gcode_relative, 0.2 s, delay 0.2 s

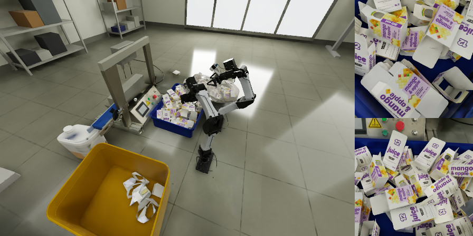R 143 -224 440, 85 -2 -53, 2 -100 7, 95. L 254 -20 342, 42 -40 -81, -70 -71 -2, 86. Camera -44 810 1017, 30 -65 -70, -91 -42 0

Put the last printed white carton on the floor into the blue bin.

T2 G91 G1 X0.1 Y0.6 Z0.1 A0.3 B-0.2 C0.0 S85.7
